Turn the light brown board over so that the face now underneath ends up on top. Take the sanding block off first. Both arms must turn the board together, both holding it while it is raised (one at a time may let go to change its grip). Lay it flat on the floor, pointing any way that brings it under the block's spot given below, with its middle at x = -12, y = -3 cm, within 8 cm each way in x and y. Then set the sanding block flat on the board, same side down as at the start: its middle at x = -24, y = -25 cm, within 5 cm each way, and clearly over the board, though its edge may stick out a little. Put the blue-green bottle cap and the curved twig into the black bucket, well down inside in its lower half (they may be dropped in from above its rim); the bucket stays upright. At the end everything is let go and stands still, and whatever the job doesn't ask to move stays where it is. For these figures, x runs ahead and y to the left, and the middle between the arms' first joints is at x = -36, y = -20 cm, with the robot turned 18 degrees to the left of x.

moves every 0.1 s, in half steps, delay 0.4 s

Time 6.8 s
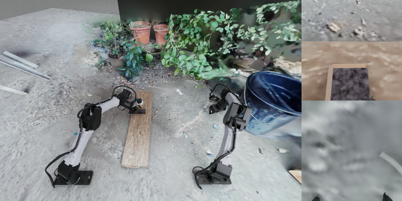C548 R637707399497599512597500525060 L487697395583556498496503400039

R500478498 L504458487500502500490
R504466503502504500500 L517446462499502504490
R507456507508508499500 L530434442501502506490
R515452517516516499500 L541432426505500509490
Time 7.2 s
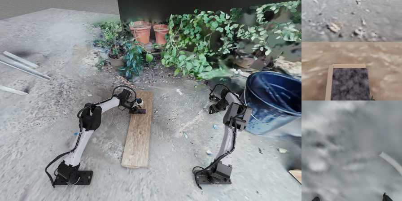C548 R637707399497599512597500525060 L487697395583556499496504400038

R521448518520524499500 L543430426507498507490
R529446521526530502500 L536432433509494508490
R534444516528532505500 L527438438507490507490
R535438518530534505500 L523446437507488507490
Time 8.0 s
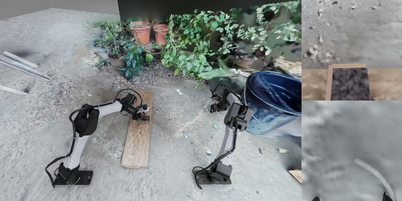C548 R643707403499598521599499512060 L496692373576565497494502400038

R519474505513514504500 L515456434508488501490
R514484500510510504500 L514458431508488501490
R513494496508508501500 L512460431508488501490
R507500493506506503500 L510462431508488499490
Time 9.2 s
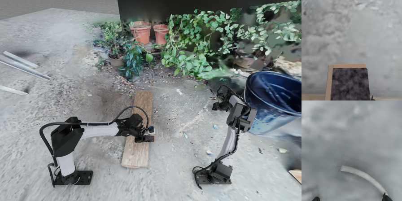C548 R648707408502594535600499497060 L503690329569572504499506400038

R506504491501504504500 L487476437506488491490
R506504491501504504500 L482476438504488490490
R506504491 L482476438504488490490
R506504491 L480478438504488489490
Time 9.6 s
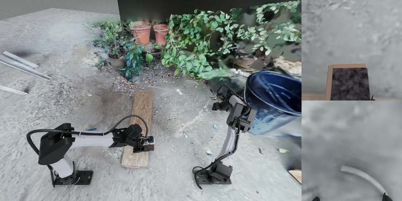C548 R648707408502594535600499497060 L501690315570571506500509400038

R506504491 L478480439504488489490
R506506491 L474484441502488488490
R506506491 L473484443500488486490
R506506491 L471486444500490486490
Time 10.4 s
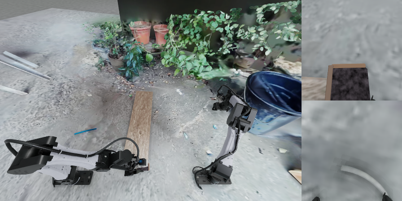C548 R648707408501594535600500497060 L492692287574566507501510400038

R506506491 L467504466496490485490
R506504491 L475500479496490487490
R506504491 L484504489498492489490
R506504491 L493504495497492491490
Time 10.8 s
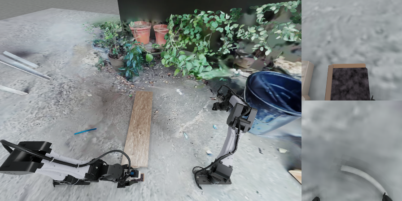C548 R648707408501594535600500497060 L485694275579562505499508400038

R506504491 L494508497499494494490
R506506491 L492516499
R506504491 L494514499
R506504491 L499510504
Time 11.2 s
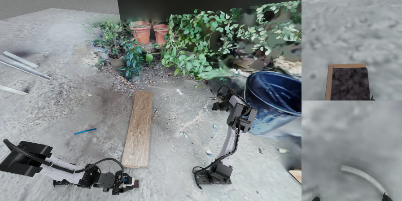C548 R648707408501594535600500497060 L481696270582558503500506400038

R506504491 L503510507500494498490
R506504491 L503510509
R506504491 L503514507
R506506489 L503508507
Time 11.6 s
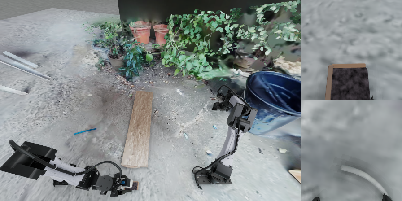C548 R648707408501594535600500497060 L479700268582558503500505400038

R506506491 L505502507
R506504491 L505496507
R506504491 L505494507
R506504491 L505494507
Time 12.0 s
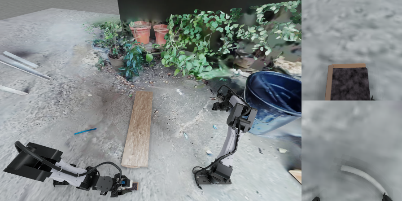C548 R648707408501594535600500497060 L478703268581558503500505400038

R506504491 L505494507
R506504491 L505496507
R506504491 L505496505
R506504491 L504496503
R506506491 L504496501
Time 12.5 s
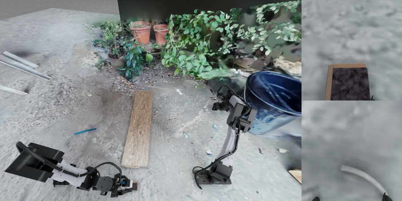C548 R648707408501594535600500497060 L478703269582558504501505400038

R506504491 L504496501
R506504491 L504496499
R506504491 L504496499
R506504491 L504496499
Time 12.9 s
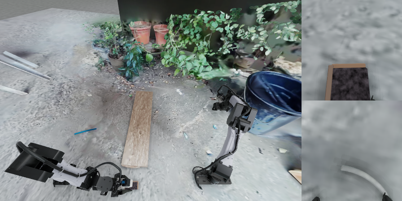C548 R648707408501594535600500497060 L479702269582557505502506400038

R506504491 L504496499
R506504491 L504496499
R506504491 L504496499
R506504491 L504498499
R500494490 L504496499500502498518
R496482489 L504498499500502498518
R493474491502506500500 L502486500500502498514
R493464491504506501500 L500478500
R495458493506508499500 L498452500500502500506
R496450497510510500500 L504426499501502496506
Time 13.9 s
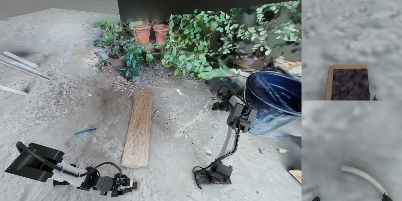C548 R648707408501594535600500497060 L479702269582556505502506400055

R502446502516510499505 L505424507513508498500
R505442505519512497505 L503436517524512502500
R507440507521512497518 L498458524535520508500
R511438508523512498516 L497466530541522509500
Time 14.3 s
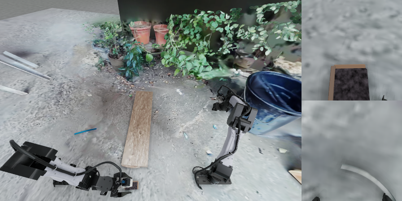C548 R647707408501593536600501495060 L478697270580559506502506400062

R513440506521512497520 L497470530545526512500
R513440504520510499513 L495470530546528514500
R514442502516508499506 L494470534546530514500
R514444502514508498500 L494470534546530514500
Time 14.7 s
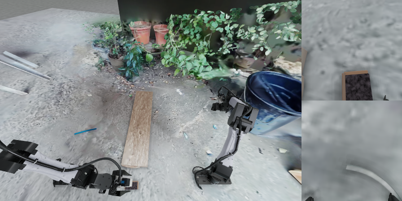C548 R647707409504591542600500491079 L478690272577563508495520402062

R512448502513506498500 L494472535544532516500
R510454502511506498500 L492474535544532516500
R508460499510504500500 L492474535542534517500
R508468499510504500500 L490474535541536519500
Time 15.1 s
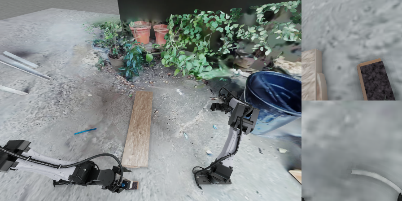C548 R648707410505589546599500488091 L476688276571569513478539410062

R507474497508504499500 L490474535541536519507
R507480495506504499500 L488476532539538519507
R505488495 L486478534537538523506
R503494492 L486478536537538523500
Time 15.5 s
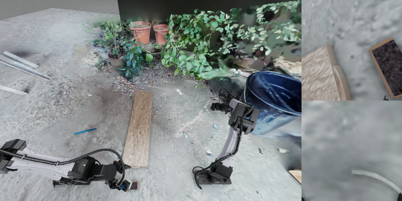C548 R649707411505587548599500488091 L473686282565574517460552424062

R502500490 L486478534534540524500
R500506488 L484484534532540526500
R500506486 L482488533532540528506
R499506484 L480492533529542529506
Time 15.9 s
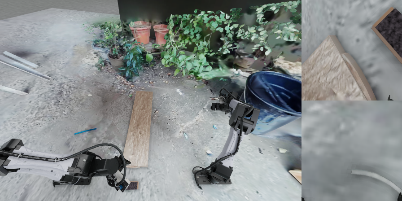C548 R650707412506586551599501487091 L471683287558579520441557443071

R497506483 L478494535527544531505
R499506484 L480494535527544531500
R497506483 L478496533523544530500
R497506483 L476498532523546532500
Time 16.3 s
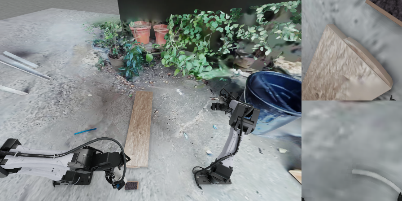C548 R650707412506585552599501487091 L467681292550584522425555464077

R497504483 L478506533519546534500
R498504486 L480514531517548533500
R500504490 L488538522512538524500
R499502492 L496558513507528517500
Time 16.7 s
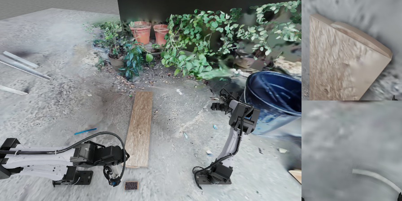C548 R650707412506585553599501487091 L463680298540588524411544486079

R501504492 L499570506504516513500
R501502494 L488580500500508514500
R501502494 L484564497498504512500
R501502496 L485554495498502510500
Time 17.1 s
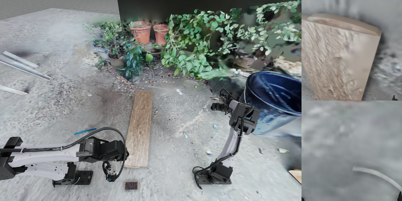C548 R650707412506585553599501487091 L463683303536590524407536506079

R501502496 L485550495498502510500
L483548495496502510500
L483546495496500510500
L483542495497502508500
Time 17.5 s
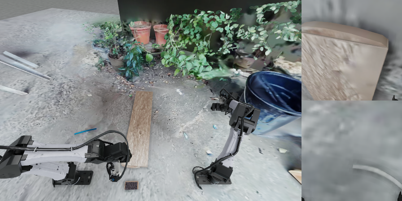C548 R650707411506585552599501487091 L464691303535591524406533509079

L483542493496502510500
L479536492496500510500
L481536493498500510500
L483536495499500508500
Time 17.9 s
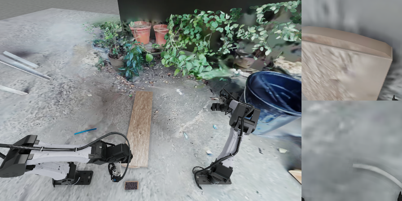C548 R650707411506585552599501487091 L465695303535591524406533509079

L481534495497500508500
L477530494497500508500
L479524494497500508500
L479524494497500508500
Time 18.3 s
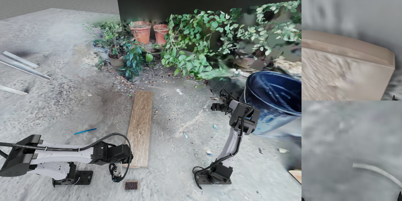C548 R650707411506585552599501486091 L466697304534591524406533509079

L479522494497500508500
L479522492497500508500
L485518495497500506500
L490512496
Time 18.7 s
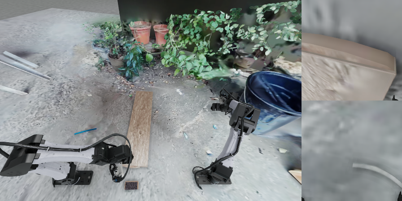C548 R650707411506585552599501486091 L466698304534591524406533509079

L494506497
hold
hold
hold
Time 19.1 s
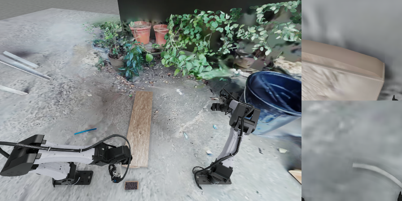C548 R650707411506585552599501486091 L463700303531592524405530509079

R492494497 L508500501
R485484495 L518502501500502498500
R473470493500500500490 L524500500501502496500
R460454497502498500490 L529494499501502494500
R462442508504502499488 L531486497499504492500
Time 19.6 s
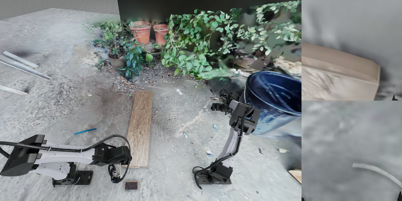C548 R649707410507586551599501486091 L463701303531592523405529509079

R464430522508504499493 L535480496500504490500
R472424536511514498493 L544472493498504486500
R480420545513522496500 L550464490497506481500
R490414555517530493495 L555464489495506481500
